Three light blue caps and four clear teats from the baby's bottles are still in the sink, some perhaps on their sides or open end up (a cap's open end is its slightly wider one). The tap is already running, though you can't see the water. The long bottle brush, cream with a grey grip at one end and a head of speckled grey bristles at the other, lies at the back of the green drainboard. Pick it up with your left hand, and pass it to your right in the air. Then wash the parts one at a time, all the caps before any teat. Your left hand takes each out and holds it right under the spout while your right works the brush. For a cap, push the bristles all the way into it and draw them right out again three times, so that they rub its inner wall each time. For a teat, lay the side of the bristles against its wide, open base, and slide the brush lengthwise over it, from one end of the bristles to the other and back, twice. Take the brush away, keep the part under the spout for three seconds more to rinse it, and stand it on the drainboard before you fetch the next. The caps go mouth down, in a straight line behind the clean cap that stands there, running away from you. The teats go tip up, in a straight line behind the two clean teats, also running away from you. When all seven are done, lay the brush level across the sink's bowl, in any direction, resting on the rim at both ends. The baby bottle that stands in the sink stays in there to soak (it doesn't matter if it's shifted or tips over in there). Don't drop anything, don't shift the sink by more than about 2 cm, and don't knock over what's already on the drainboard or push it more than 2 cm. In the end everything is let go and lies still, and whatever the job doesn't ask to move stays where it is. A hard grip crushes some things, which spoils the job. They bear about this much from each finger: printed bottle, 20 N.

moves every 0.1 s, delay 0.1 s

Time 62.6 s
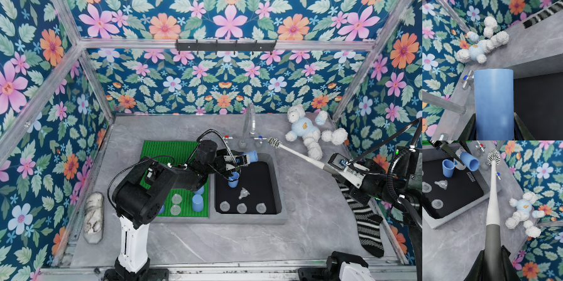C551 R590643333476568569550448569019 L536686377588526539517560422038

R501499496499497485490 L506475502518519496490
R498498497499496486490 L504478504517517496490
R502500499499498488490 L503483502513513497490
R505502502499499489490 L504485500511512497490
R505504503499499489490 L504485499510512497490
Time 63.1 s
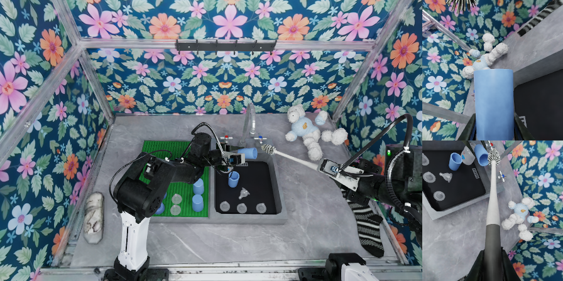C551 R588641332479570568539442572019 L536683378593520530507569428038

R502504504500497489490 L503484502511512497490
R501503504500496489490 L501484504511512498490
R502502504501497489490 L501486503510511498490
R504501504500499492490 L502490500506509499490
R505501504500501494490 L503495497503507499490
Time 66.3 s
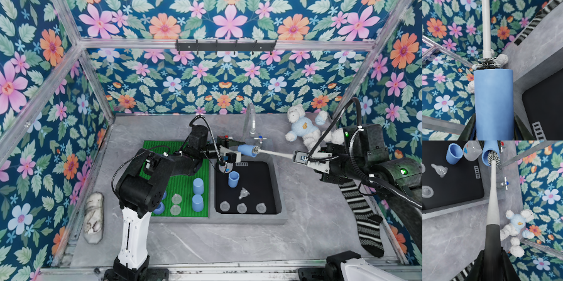C551 R581646344481574565520439576019 L536678380597515518500578437038

R519490464500505501490
R513496473498504500490
R507501480497502500490
R498507495497499501490
R492511506498497501490
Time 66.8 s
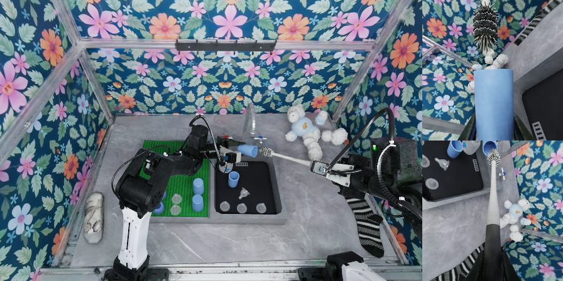C551 R587641335484572568524437573019 L536678380597515518500578437038

R484518517498495501490
R478525524498493501490
R475528527499492501490
R475526528501493501490
R478520524502494502490
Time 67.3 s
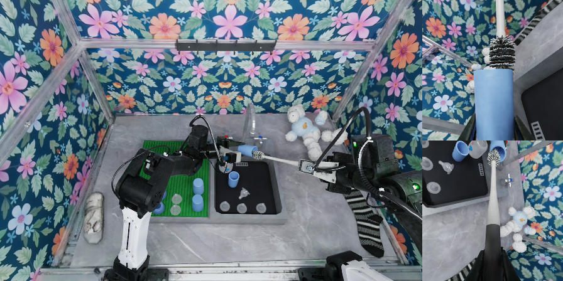C551 R580649343479574564518438577019 L536679380597515518499577436038

R481518521500495501490 L500498500
R489506517500498501490 L500497500
R493497517499500501490 L500497500
R500489510500502501490 L500497501
R506482503500503501490 L500498500
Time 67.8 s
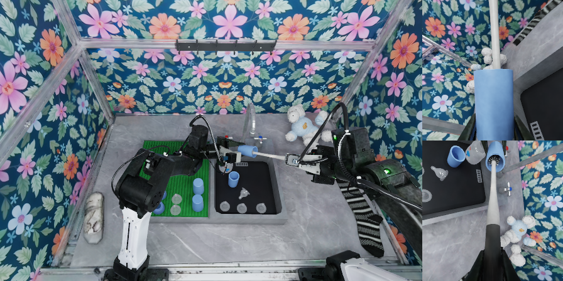C551 R575652351478575563515439578019 L536678380597515518500577436038

R512481490501504501490
R518483480500505501490
R521486470500506501490 L500503500
R523485463500507501490 L500505500
R521487462500506501490 L500504500
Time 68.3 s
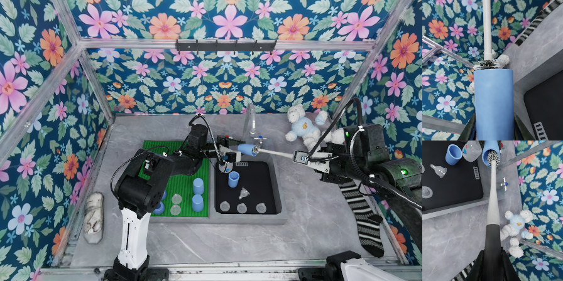C551 R581645344480573565520438576019 L536677380597514518500578438038

R519491463499506500490 L500504500
R514498472497504500490 L500504500
R509501479496503500490 L500504500
R501507495497500500490 L500504500
R493511506498498501490 L500504500
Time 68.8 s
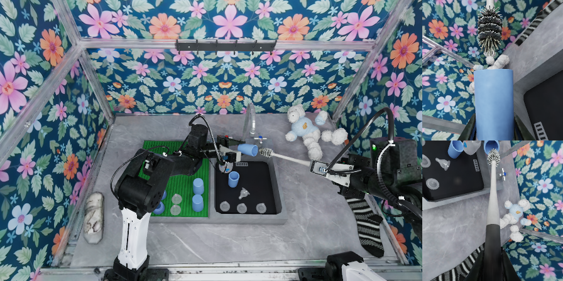C551 R586641335484572567524437574019 L536677380597514518500578438038

R485519517498495501490 L500504500
R478526524499493501490 L500504500
R475528527500492501490 L500504500
R475525528502493501490 L500504500
R478521524501494501490
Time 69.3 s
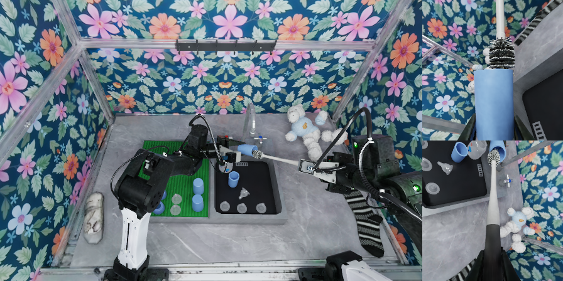C551 R580649343479573565518437576019 L535678380597515518500578437038

R481517521500496501490
R489507518
R495499516498500501490
R502490508499502501490
R506484502499503501490
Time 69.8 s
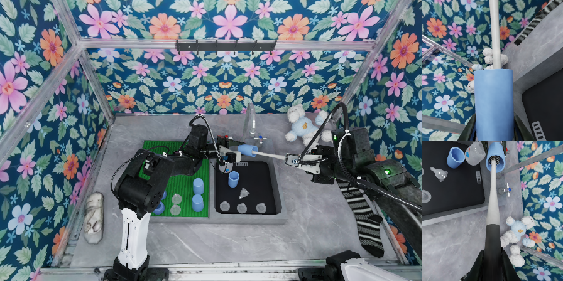C551 R575652351477574563515439577019 L535678380597515518500577437038

R512482489500504501490
R517484479499505501490
R521486470500506501490
R523485463500506501490
R521487462500506501490
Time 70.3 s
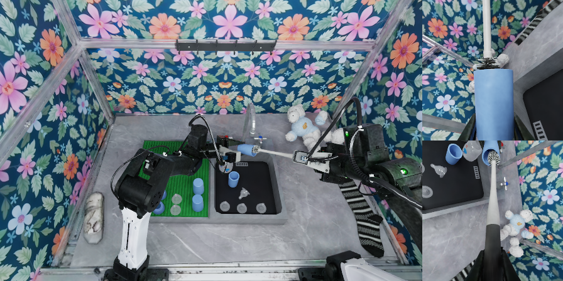C551 R581645344481574565520438576019 L535678380597515518500578437038

R518490463499506501490
R517492464498506501490
R518492465497507501490
R517496475496510506490
R514502485495511511490
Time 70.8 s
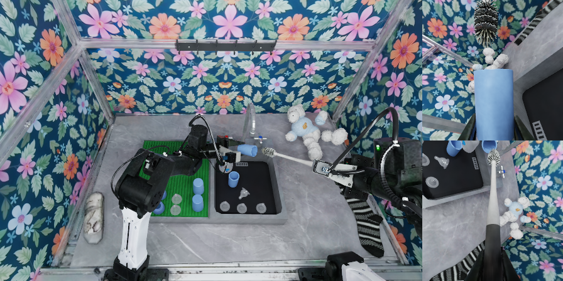C551 R590639332487572569528436572019 L535678380597515518500578437038

R511512495494513517490
R508517502495513521490
R506523506495513524490
R506523509497513525490
R508522511499513525490
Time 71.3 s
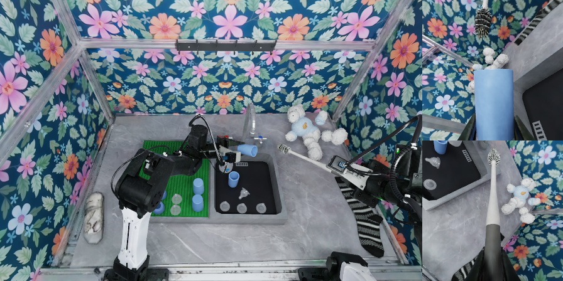C551 R598645332489574567555449566019 L535678380597515518500578437038

R510522511501513525490
R512521510501512523490
R510518510502510521490
R507514509502507518490
R502510508502504514490
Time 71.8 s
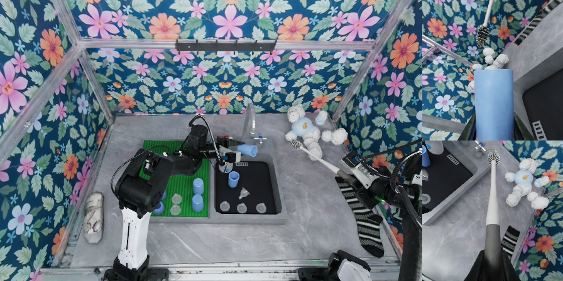C551 R606654335487572568578465552019 L535678380597515518500578437038

R501510506502503513490
R501509505502503512490
R502510504501503512490
R501510504500503511490
R500509504500502511490
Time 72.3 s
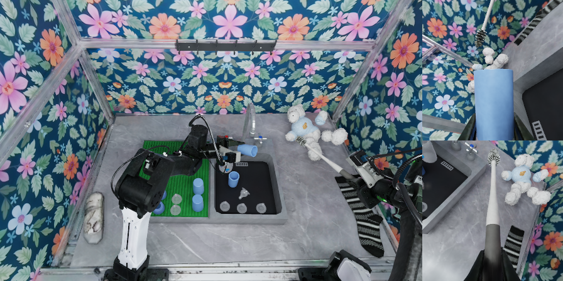C551 R610657337485570570583471547019 L535678380597515518500578437038

R499509503500503510490
R500509503500503510490
R499509502500503510490
R498507502500502509490
R496505501501500507490
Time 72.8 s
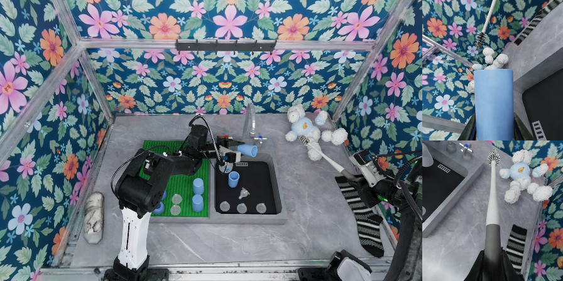C551 R612659338484569570587476543019 L535678380597515518500578437038

R494504500501499506490
R494504500500499506490
R494505500500499506490
R494505499500499506490
R495504499500500505490
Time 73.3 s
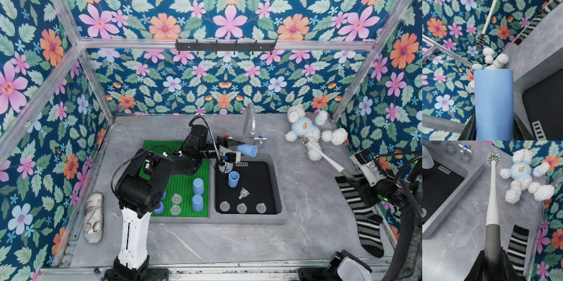C551 R612660338481569570587479544019 L535678380597515518500578437038

R496502499500500503490
R497500500
hold
hold
hold
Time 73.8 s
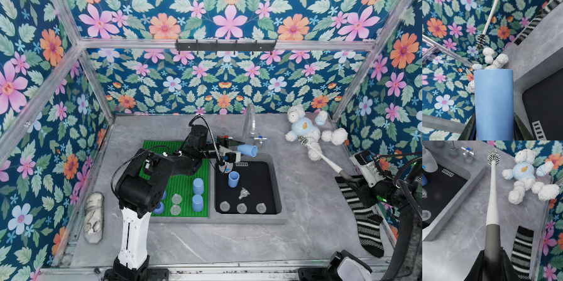C551 R611660338480569570588482543019 L535678380597515518500578437038

hold
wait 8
L498500499495498500490
L496501499489497501490
L493502498481496501490
L490501498476494501490
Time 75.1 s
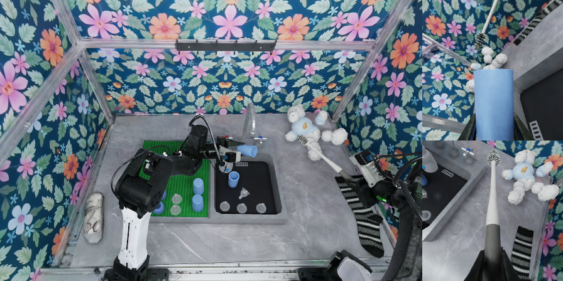C551 R611660338480568570588482543019 L535680380597517518500573431038

L489498497474493500490
L487494497474492500490
L486492498473491500490
L485494499473491500490
L485495498472490501490
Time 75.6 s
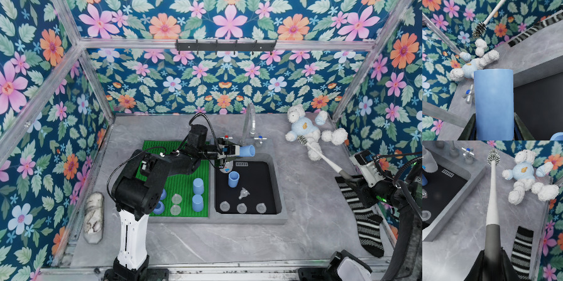C551 R611660338480568570588482544019 L533681379596524517504547412038

L484496498472490501490
L484494498473490501490
L485493498473490500490
L485493499474489500490
L486492499474489500490
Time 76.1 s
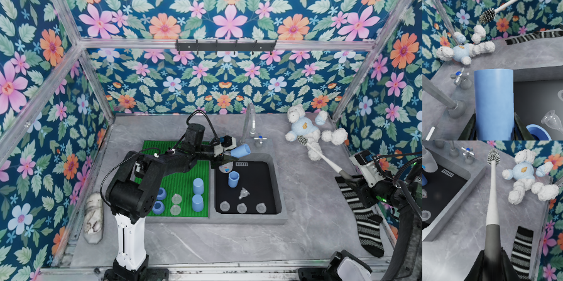C551 R611660338480569570588482543019 L528684377593532517513514402038

L485490499475489500490
L485489500475488500490
L485487501476488500490
L486486501476488500490
L486485501477488499490
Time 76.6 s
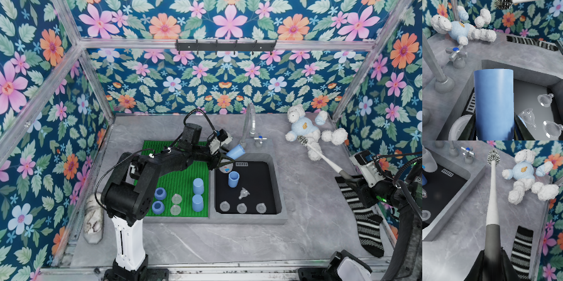C551 R611660338480569570588482543019 L524685376590539516525482405038

L486485500477488499490
L486486500477488500490
L486486500477488500490
L486485500477487500490
L486486499477487500490
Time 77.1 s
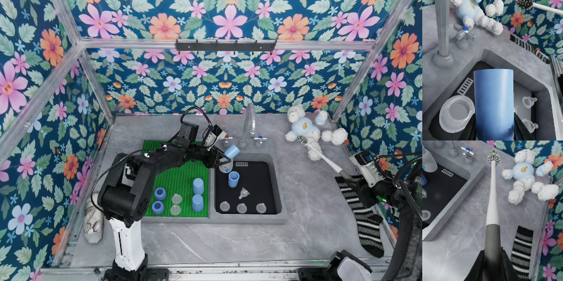C551 R611660338480569570588482543019 L520686375588545514537453420038

L486486499477487500490
L486486499478487500490
L486487499478487501490
L486487498478487501490
L486486499478486501490
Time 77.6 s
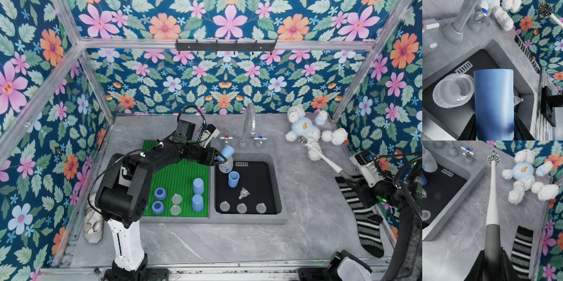C551 R611660338480569570588482543019 L515687374585551511548432444038

L485487498478486501490
L485488498478486501490
L485488498478486501490
L486488497478486502490
L486489497477486502490
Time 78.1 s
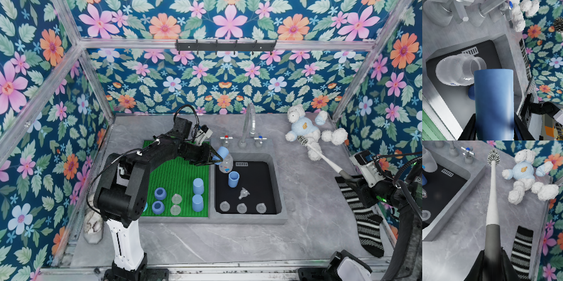C551 R611660338480569570588482543019 L511687372583556508556421475038

L487490497477485502490
L486492497477485502490
L486495496476485503490
L486496496476485503490
L487497497476485503490
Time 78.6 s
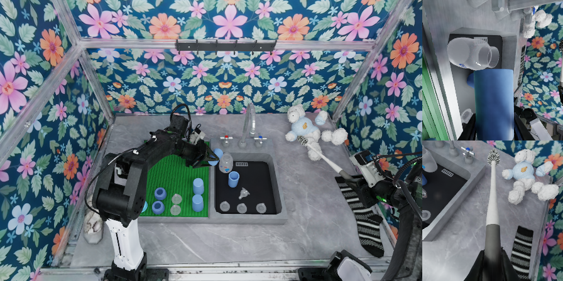C551 R611660338480569570588482543019 L507686371580560504559420510038

L487500496475485503490
L487502496475485504490
L487505496474485504490
L487507495473484505490
L487507495473484505490
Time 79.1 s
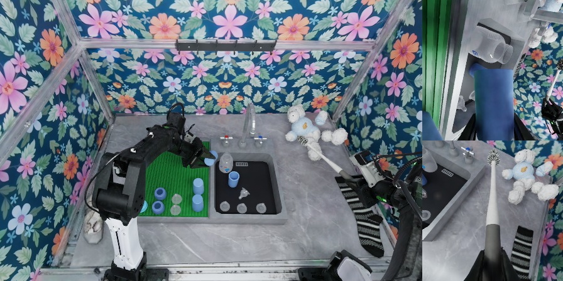C551 R611660338480569570588482543019 L504686370578563500557429541038

L487507495473484505490
L488506496474484505490
L488507496473484505490
L489506495473484505490
L489507495473484505490
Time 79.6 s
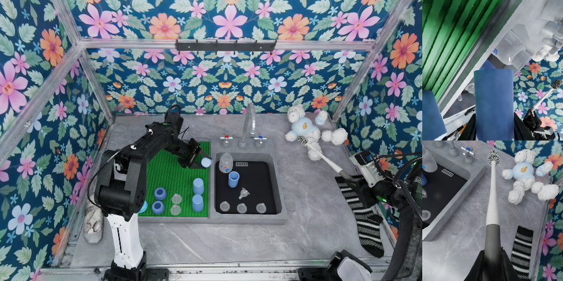C551 R611660338480569570588482543019 L501687370576565496551445566038

L489506494473484506490
L490507494473484506490
L490506494473484506490
L491507494472483507490
L491506494472483507490
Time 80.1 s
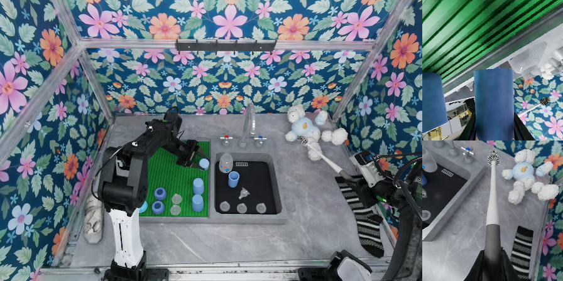C551 R611660338480569570588482543019 L499689369574567491540468586038

L492506494472483507490
L493506493471483507490
L493509494478487506490
L494511494484492505490
L494512493489495504490
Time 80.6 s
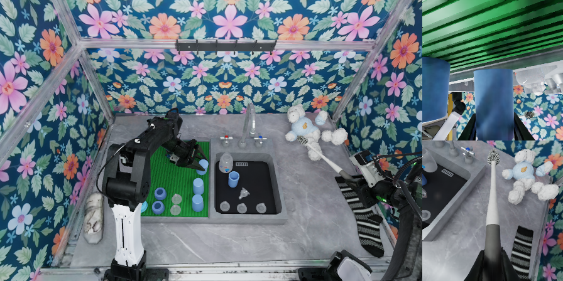C551 R611660338480569570588482543019 L499691369572567486527491596038

L494512494492497503490
L494513494493497503490
L494515494494498503490
L494515494494498503490
L494513494494498502490
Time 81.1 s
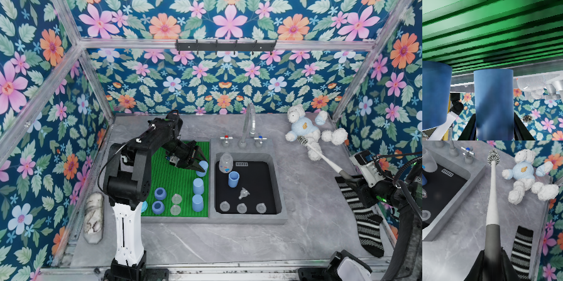C551 R611660338480569570588482543019 L499693369572568485526494596038

L494510494495498502490
L494508494495498502490
L495508494495498502490
L495507494495498502490
L495506494495498502490
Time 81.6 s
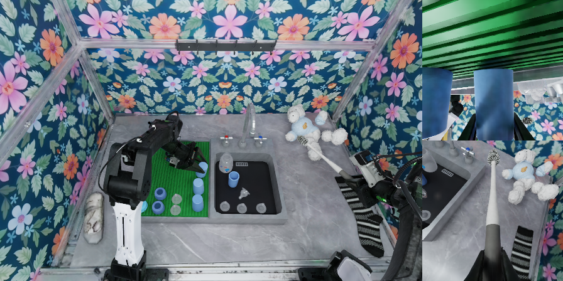C551 R611660338480569570588482543019 L498695369572568485525495597038

L497504496496499502490
L498503496497500501490
L498503496
L498502496
L498502497
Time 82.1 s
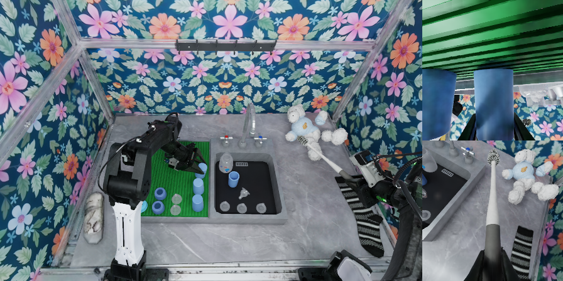C551 R611660338480569570588482543019 L498695368572568484524497597038

L499502497
L499502498
L500502499
L500502499
L500502499
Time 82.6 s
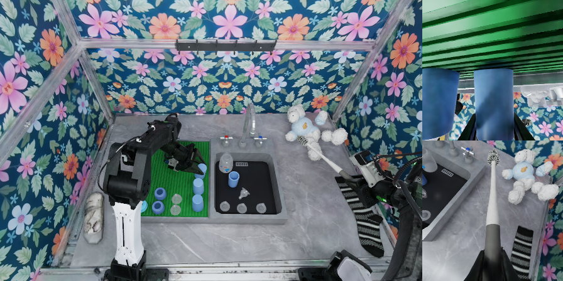C551 R611660338480569570588482543019 L497695368572567483524499597038

L500502500
hold
L500501500500500501515
L500500500501500501515
L501499500501500500511
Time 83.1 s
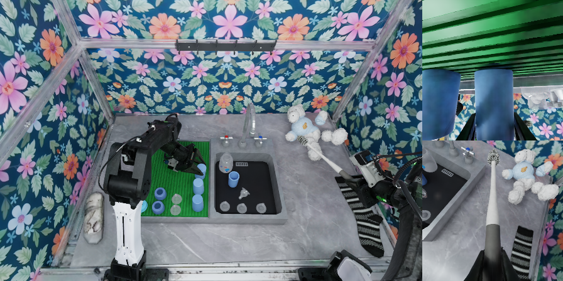C551 R611660338480569570588482543019 L496697367570569482524501597051

L503494502502500498500
L504492502503500497500
L504492502503500497500
L504492502503500497500
L503492503503500497500
L503492503503500497500
L503491503503500497500
L503492503503500498500
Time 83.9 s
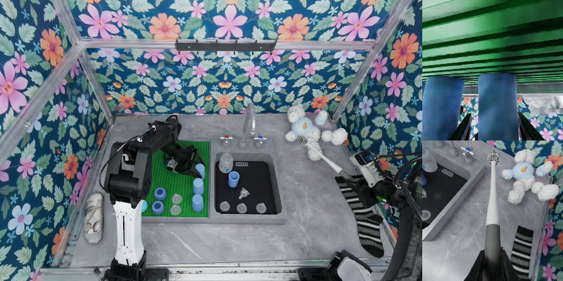C551 R611660338480569570588482543019 L497697367570569482524501597051

L502493502502500498500
L501493501
L501494501
L501496501
hold
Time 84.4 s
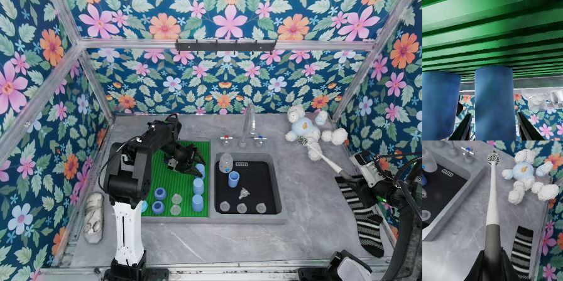C551 R611660338480569570588482543019 L497696368571568483524499597051

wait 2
L500494501503501502500
L501487501505503503500
L503484501510506507500
L505483500515509511500
L507487498518511514500
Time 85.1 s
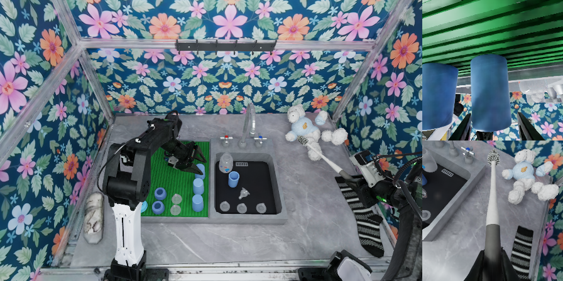C551 R611660338480569570588482543019 L498691368569571486527493596051

L506490498519511516500
L505493501520511517500
L505494504521511517500
L506495506523511516500
L507494508524511516500
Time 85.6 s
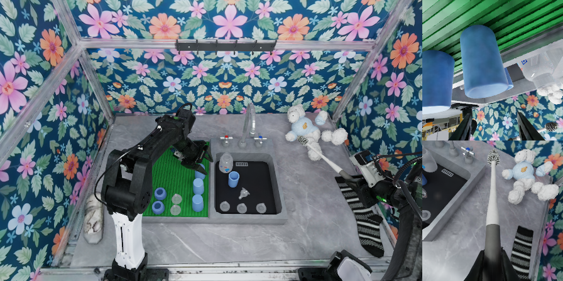C551 R611660338480569570588482543019 L504687365555583493544479587051

L508495508525511516500
L508498507524510517500
L508501506524510517500
L508504506523510517500
L507505506523510517500
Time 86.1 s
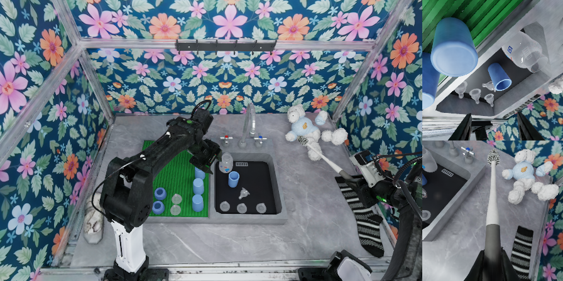C551 R611660338480569570588482543019 L510684363541591507562466571051

L507505508524509517500
L507505508525509516500
L508504509526509516500
L508504510527509516500
L509503511527509516500
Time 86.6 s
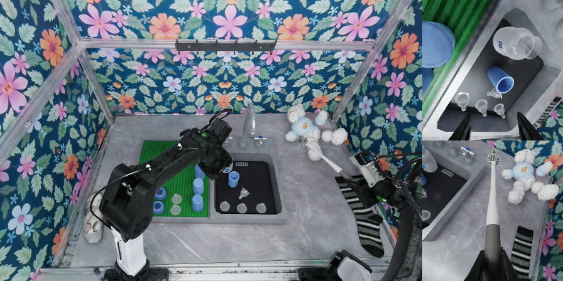C551 R611660338480569570588482543019 L516686360528593524577463552051

L508504511527509515500
L508503512527509515500
L507503512528509515500
L508502512529509515500
L508501512529509514500
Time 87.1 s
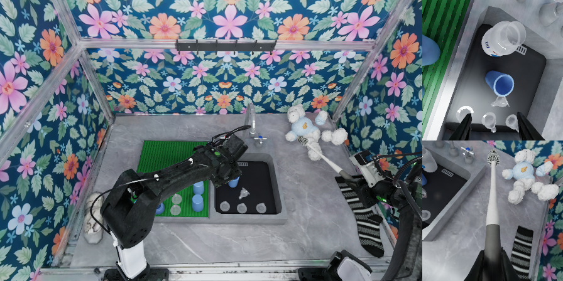C551 R611660338480569570588482543019 L520690357519589542590467529051

L508500513529508514500
L508499515529508513500
L507498515530508513500
L507499515530508513500
L506499514529508513500
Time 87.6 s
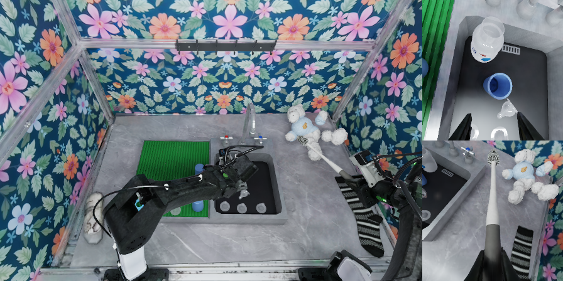C551 R611660338480569570588482543019 L524695356514578561597478506051

L505494515523505509500
L504495516523504508500
L504497516522504508500
L502501512520504509500
L503503512519504509500
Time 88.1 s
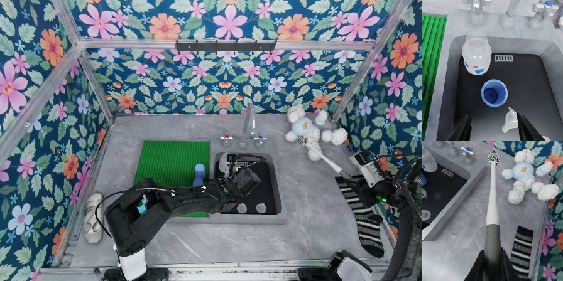C551 R611660338480569570588482543019 L526696357515565575599487491051

L503504513519503509500
L501508513520503510500
L500506510516502508500
L500502509512500505500
L501496509509498503500
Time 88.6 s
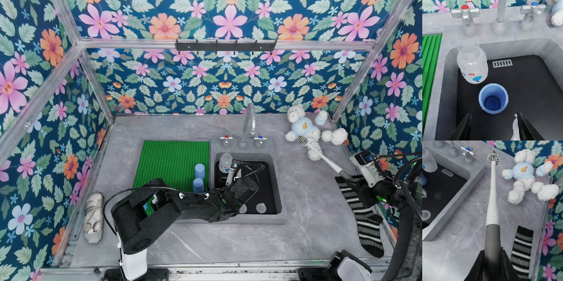C551 R611660338480569570588482543019 L526698359517555582598498482051

L500498508508497502500
L498500506506497502500
L498502505505497502500
L498503503504497502500
L498502502503498501500
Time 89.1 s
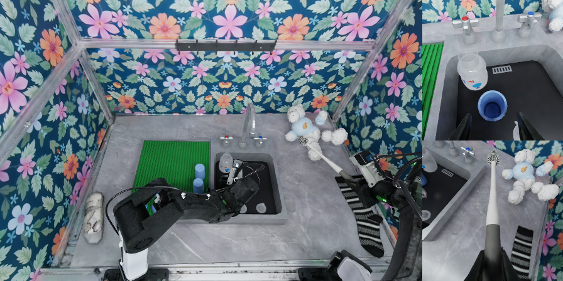C551 R611660338480569570588482543019 L527697360515551585599500483051

L498501501
hold
hold
hold
hold
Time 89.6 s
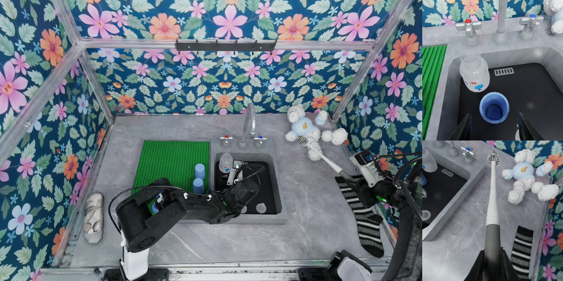C551 R611660338480569570588482543019 L527697361514549586599500484051

hold
L501509504499500500506
L501515508499500500506
L502519510
L503516510
L503510510
